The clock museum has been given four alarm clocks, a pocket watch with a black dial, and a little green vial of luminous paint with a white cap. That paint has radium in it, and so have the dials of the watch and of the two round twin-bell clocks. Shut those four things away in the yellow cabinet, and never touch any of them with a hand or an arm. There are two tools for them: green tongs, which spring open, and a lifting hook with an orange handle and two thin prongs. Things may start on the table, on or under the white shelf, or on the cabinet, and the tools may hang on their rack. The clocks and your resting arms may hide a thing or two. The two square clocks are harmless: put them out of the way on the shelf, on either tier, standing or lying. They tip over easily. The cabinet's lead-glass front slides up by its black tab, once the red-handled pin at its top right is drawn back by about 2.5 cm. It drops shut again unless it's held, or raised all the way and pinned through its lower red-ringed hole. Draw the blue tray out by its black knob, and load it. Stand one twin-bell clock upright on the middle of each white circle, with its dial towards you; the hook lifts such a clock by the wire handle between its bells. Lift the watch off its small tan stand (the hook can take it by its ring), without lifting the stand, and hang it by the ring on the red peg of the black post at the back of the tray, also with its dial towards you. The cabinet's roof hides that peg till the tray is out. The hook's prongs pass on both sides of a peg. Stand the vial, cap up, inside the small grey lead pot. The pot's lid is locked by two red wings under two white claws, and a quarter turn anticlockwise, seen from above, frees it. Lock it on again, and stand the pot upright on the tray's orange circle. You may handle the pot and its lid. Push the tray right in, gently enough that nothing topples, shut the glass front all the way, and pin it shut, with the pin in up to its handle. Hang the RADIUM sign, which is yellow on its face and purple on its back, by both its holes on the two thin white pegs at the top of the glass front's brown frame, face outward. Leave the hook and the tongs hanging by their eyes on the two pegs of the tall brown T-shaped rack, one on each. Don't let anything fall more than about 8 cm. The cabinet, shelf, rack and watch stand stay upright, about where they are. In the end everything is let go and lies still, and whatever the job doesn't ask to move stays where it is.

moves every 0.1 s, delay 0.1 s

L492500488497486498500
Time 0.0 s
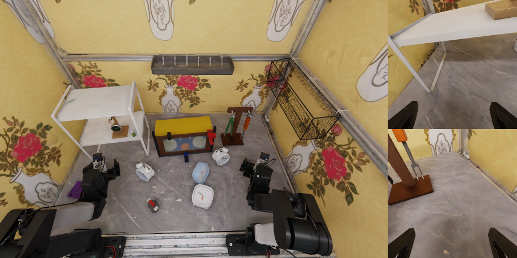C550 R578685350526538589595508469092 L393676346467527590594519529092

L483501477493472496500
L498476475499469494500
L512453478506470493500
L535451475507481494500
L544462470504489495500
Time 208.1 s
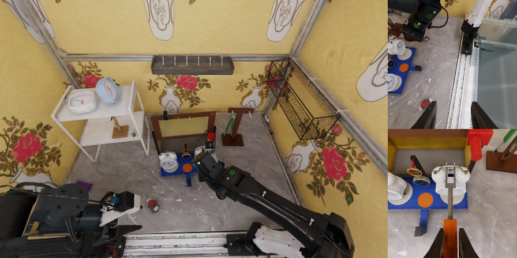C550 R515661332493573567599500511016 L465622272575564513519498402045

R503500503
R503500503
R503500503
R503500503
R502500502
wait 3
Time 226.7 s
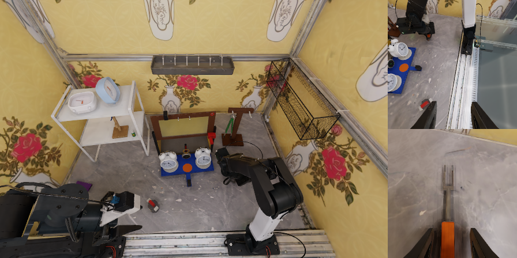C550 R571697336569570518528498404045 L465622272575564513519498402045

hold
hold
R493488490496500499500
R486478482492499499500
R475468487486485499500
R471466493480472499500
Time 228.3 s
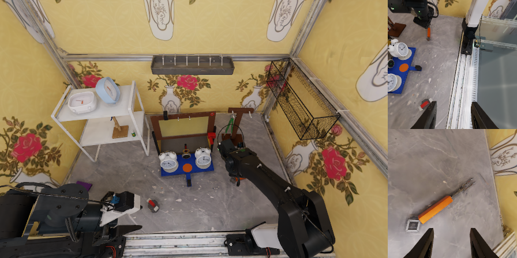C550 R561676332548583528588456481045 L465622272575564513519498402045

R492494496469454501500
R492497495468454501500
R492497495468454502500
R492497494468454502500
R492496495469454503500
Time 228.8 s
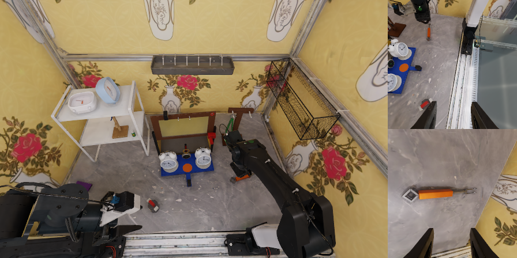C550 R560670331537591520581458541045 L465622272575564513519498402045

R492496497471453504500
R492499499473453504500
R491503501474452505500
R490509499475452505500
R490514499476451506500
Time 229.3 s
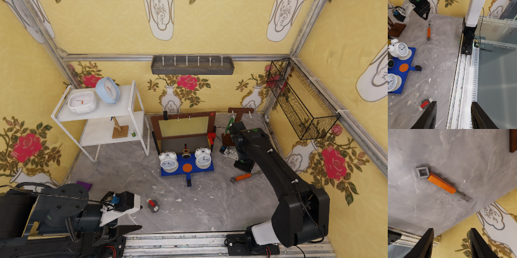C550 R560666333530595510546476585045 L465622272575564513519498402045

R489528505482451508500
R487539513487450509500
R490548508488455510500
R491553501487460510500
R493543498489470509500
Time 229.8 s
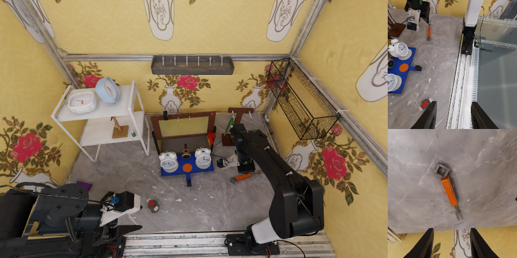C550 R559675333523597505495496600045 L465622272575564513519498402045

R493533498491478508500
R493522501495487508500
R493516501496492507500
R495510501498496505500
R496506501499497504500
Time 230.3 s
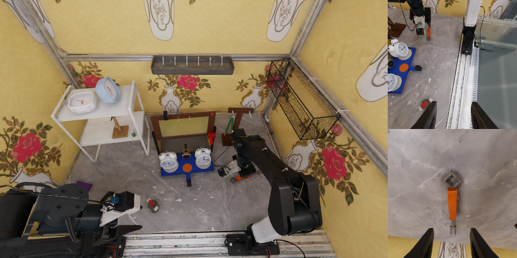C550 R559682332520598503474502597045 L465622272575564513519498402045

R496506500499498504500
R495507500499499504500
R495507500499499504500
R495507499498499504500
R495507499498499504500
R495507499498499504500
R495507499498499504500
R495507499498499505500
R495507499498499505500
R496507499498499504500
R496506499498499504500
R496506499498499504500
R496506499498499504500
R494520503499499506500
R492534507500499509500
R495543504499499508500
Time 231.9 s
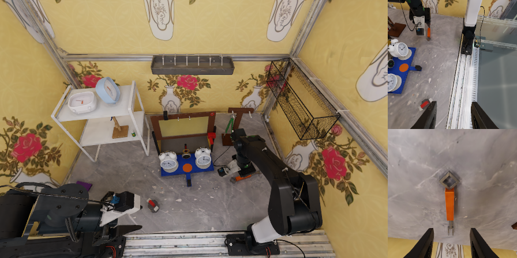C550 R558684333518598504473501596045 L465622272575564513519498402045

R498544502499499506500
R500537502500499504500
R500533501500500504500
R501527499499500503500
R500524496497500503500
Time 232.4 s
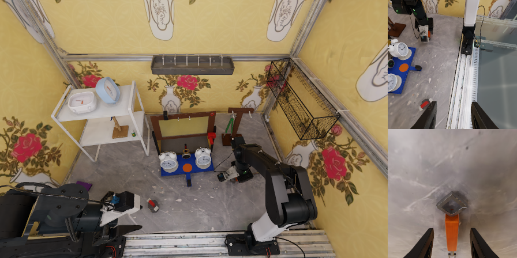C550 R559697332515599502473502596045 L465622272575564513519498402045

R499516497498500503500
R498511498498500503500
R499503501500500502500
R499498503502500501500
R499498503
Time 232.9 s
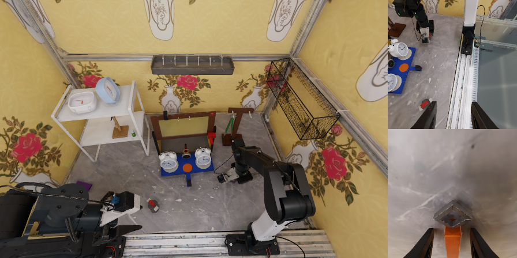C550 R560700332515599502473502596045 L465622272575564513519498402045

R499498502
R499498502
R498499502
R498499502
R498499502
R498499502
R498499502
R499499502
R499499501
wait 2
R499500500500500501460
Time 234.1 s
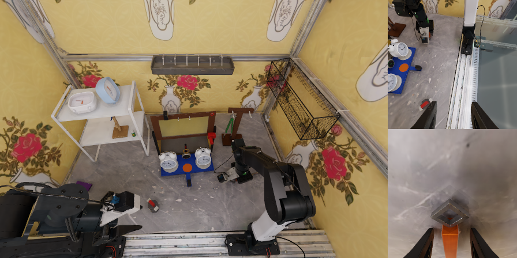C550 R560700333515599503473501596045 L465622272575564513519498402045

R499500500500500501460
R499500500500500501476
R500500499499500500485
R500500499499500500485
R500500499499500500485
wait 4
R502488497499500499490
R504475495499500498490
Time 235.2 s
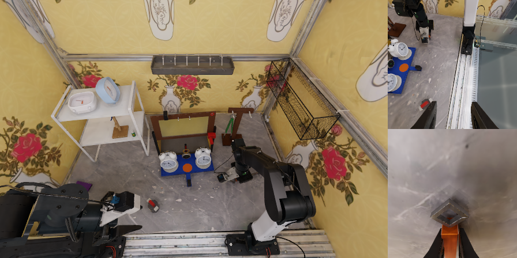C550 R559700333515599503473501596016 L465622272575564513519498402045

R502466491506513503490
R499461488513526509490
R496460495523533515490
R494464503528534518490
R493468515528532523490
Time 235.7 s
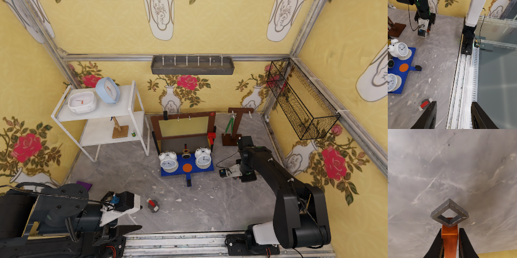C550 R559687330509599515493486599016 L465622272575564513519498402045

R493467528529530526490
R498465542530529529490
R501463550531527531490
R503460555532526532490
R504456558534525532490
